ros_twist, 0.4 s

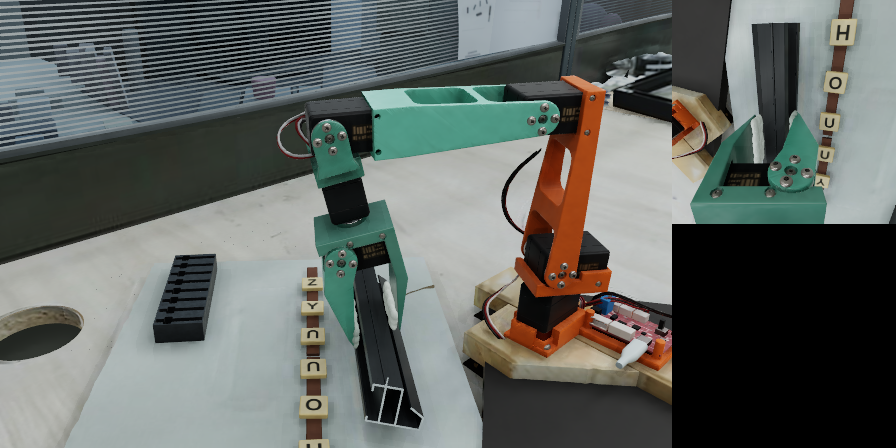R 119 52 70, -22 -11 -97, 93 28 -24, 18. Camera 53 400 298, 21 -88 -42, -97 -23 -1

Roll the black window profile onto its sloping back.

twist: {linear: {x: 0.047, y: 0.002, z: 0.021}, angular: {x: 0.25, y: -0.69, z: -0.05}}
gripper: {position: 0.000}
